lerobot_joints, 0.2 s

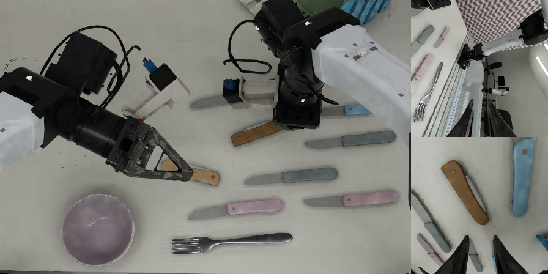R joints 28 112 81 -60 0 -56, 310 -132 44, -2 -1 -100, 100 -7 -2, 35. L joints -26 88 57 -47 78 0, 174 35 195, -39 -90 -20, -27 -10 96, 20. Camera -2 -3 853, 32 1 -95, 1 -100 -1
{"right_j1.pos": 28.0, "right_j2.pos": 112.2, "right_j3.pos": 81.4, "right_j4.pos": -60.2, "right_j5.pos": 0.2, "right_j6.pos": -55.9, "right_grip.pos": 37, "left_j1.pos": -26.0, "left_j2.pos": 88.3, "left_j3.pos": 56.9, "left_j4.pos": -46.7, "left_j5.pos": 77.7, "left_j6.pos": -0.1, "left_grip.pos": 21}

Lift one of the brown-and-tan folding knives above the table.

{"right_j1.pos": 28.3, "right_j2.pos": 113.1, "right_j3.pos": 80.3, "right_j4.pos": -58.1, "right_j5.pos": 0.7, "right_j6.pos": -55.7, "right_grip.pos": 38, "left_j1.pos": -26.0, "left_j2.pos": 88.3, "left_j3.pos": 56.9, "left_j4.pos": -46.7, "left_j5.pos": 77.7, "left_j6.pos": -0.1, "left_grip.pos": 21}
